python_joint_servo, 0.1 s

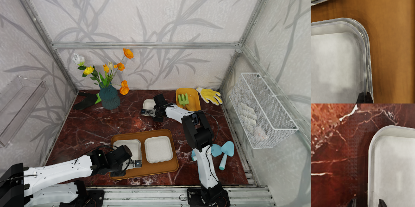R joints 29 127 92 -23 -7 -61, 478 -45 28, 42 34 -84, 90 -8 42, 26. L joints -60 67 37 -40 -9 32, 144 111 61, 31 -20 -93, -95 -4 -31, 3. Camera -123 -43 864, 65 -1 -76, -1 -100 0
right.servo_j([0.514, 2.225, 1.609, -0.395, -0.115, -1.073])
right.gripper.move(0.026)
left.servo_j([-1.043, 1.170, 0.638, -0.698, -0.158, 0.550])
left.gripper.move(0.003)

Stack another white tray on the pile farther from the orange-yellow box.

right.servo_j([0.514, 2.253, 1.625, -0.368, -0.128, -1.070])
left.servo_j([-1.063, 1.134, 0.510, -0.468, -0.199, 0.525])
left.gripper.move(0.000)
